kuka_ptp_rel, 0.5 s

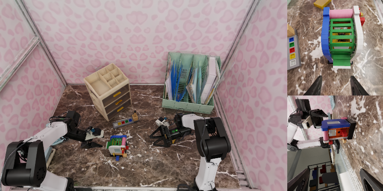R joints 10 110 59 -59 -76 -18, 242 -99 118, -24 95 -22, 0 -23 -97, 95. L joints 2 88 49 -51 48 94, 241 186 103, 2 -75 -66, -100 2 -5, 50. Camera -103 -57 912, 63 2 -77, 1 -100 -1

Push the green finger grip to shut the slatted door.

R: GRIP(95.8)
L: PTP_REL {A1 0.03, A2 -0.10, A3 -0.38, A4 0.32, A5 0.13, A6 -0.03}
L: GRIP(50.3)
